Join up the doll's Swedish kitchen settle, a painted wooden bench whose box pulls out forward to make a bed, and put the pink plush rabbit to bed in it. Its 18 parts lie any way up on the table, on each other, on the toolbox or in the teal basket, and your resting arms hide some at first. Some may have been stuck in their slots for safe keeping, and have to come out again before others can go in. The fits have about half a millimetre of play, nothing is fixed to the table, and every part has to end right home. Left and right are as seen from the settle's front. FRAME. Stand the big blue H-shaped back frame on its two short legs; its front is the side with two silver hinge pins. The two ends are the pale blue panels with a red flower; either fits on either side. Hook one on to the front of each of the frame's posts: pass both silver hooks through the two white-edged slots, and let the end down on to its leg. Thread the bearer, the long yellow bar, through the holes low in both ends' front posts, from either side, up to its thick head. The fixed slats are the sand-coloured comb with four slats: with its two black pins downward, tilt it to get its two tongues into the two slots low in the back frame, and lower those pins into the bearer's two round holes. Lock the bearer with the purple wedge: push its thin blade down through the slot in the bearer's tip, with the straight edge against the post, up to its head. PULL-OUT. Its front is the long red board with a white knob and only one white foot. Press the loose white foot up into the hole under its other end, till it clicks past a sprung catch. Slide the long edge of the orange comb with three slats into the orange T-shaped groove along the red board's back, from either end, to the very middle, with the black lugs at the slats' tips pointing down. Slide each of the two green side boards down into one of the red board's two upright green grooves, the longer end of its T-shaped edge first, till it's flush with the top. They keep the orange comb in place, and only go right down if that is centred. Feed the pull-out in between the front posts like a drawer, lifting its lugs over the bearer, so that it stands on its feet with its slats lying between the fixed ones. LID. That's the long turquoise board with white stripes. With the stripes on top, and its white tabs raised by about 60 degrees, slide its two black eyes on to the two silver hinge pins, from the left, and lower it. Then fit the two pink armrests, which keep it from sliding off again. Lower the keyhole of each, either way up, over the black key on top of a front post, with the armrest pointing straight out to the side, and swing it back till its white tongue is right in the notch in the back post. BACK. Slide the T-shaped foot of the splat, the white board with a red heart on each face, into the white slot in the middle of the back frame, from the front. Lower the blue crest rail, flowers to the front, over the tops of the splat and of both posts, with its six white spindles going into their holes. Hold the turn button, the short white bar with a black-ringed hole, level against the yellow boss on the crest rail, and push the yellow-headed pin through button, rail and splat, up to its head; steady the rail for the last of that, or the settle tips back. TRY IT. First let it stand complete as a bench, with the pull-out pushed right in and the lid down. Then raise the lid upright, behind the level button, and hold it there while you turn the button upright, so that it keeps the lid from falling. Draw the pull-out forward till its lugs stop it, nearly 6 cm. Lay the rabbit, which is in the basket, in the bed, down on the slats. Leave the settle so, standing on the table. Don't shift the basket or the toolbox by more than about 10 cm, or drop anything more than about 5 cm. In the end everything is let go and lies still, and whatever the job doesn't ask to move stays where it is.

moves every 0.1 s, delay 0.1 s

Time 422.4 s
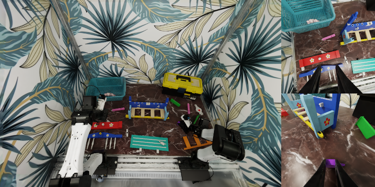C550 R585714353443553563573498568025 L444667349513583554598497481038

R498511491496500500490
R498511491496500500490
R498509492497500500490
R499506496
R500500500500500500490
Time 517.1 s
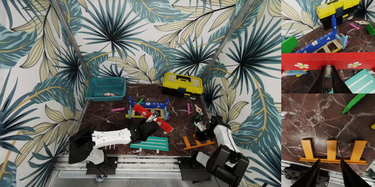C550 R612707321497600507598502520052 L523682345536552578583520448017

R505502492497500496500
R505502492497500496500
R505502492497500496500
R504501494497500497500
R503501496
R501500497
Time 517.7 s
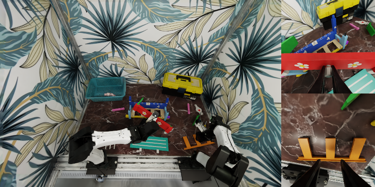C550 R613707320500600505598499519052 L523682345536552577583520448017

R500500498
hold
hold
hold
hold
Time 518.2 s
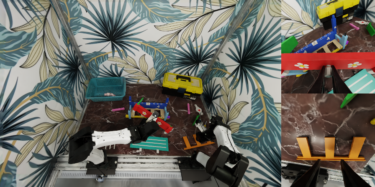C550 R613707319501600504598499519052 L523682345536552577583520448017

hold
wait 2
R499510501
R498517502
R498522502
R500516505
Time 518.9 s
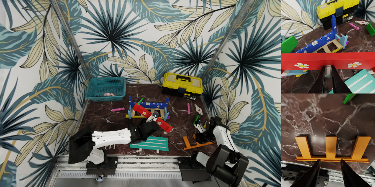C550 R613710318499600502598500519052 L523682345536552577583520448017

R502512508
R502511508503500499500
R501512507
R500512505
R500511506
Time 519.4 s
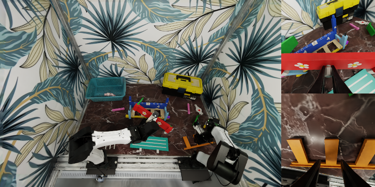C550 R613715318499600502598500519052 L523682345536552577583520448017

R500508506
R500508506
R499508506
R499507505
R499505504
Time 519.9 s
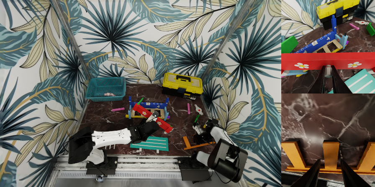C550 R613718319500600502598500519052 L523681345536552578583520448017

R499503504
R499502503
R498502503
R498502503
R498502502
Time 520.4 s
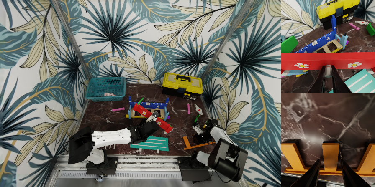C550 R613719319500600503598499519052 L523681345536552578583520448017

R499501501
hold
R499500501500500500460
R499500501500500500460
R499500501500500500466
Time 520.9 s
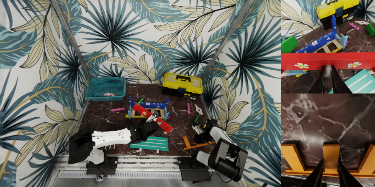C550 R613719320500600504598499519032 L523681345536552578583520448017

R500500500500500500472
R500500500500500500472
R500500500500500500472
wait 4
R500491500 L510501496505497498490
R500482500 L519502493510494496490
R500474500 L527504491514491495490
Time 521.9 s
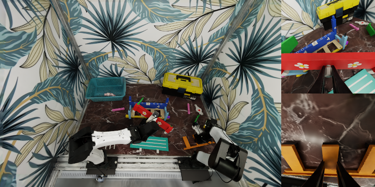C550 R612719319500600503598499519029 L524681345536550579583520449017

R501467502 L529508492515488494490
R498468506501508503490 L526504495516486492490
R494472509500515507490 L525497497517484488490
R491475511499521510490 L516493501513487489490
R489476513498524511490 L506493503509489491490
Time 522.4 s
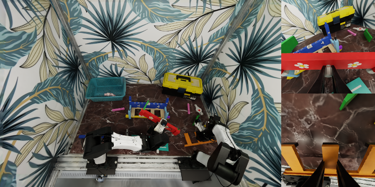C550 R613709322498600505599502512029 L536685339533535588588523458017

R491482509498518508490 L498494505505492495490
R491483509498517508490 L497498505503493497490
R492484507498517508490 L498502503502495499490
R493483509498516508490 L498504502501496500490
R495486508499512505490 L498506501
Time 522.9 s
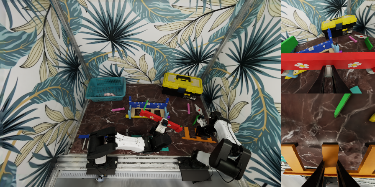C550 R610704326489599504599512489029 L537682340529528591592519465017

R495488506499510505490 L499505500
R495489505499509504490 L500503500
R496487507499510504490
R497486508499510504490
R497486508499510504490 L499502499
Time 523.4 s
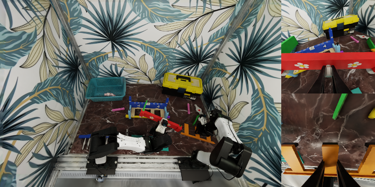C550 R609701328484599504596516476029 L537683341527528592593519467017

R497488507499508504490 L499503499
R497491504500505503490 L499503499
R498493503500503502490 L499502499
R499493502 L499502499
R500494502
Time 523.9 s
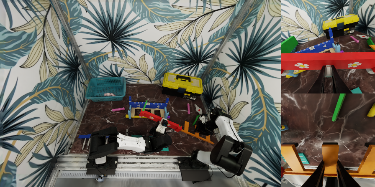C550 R608699330481598504593519468030 L537683340527528592592519467017

R500494502
R500494503
R500495503
R500496502
hold
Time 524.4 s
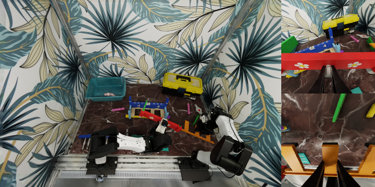C550 R608698330481598505593520468030 L537683340527528592592520467017

hold
hold
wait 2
R499501500
R497502500500499500490
R498502500
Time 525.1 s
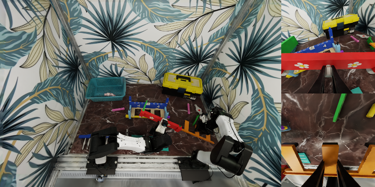C550 R608698330480598504593520468030 L537683340527528592592520467017

R499502500
R500502500
R500502499
R500502499
R500502499
R500502499
R500502499
R500502499
R499502499
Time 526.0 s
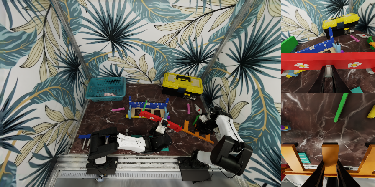C550 R608698330480598504593520469030 L537683340527528592592520467017

R499502499
hold
hold
hold
hold
R499501499499500501490
R499502499
R499502499
R499502499
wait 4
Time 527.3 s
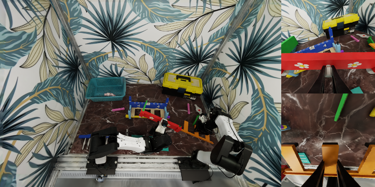C550 R607699330480598504593520468030 L537683340527528592592520467017

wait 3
R498500501
R495500502500501500490
R494499502
R495499502
R494498502
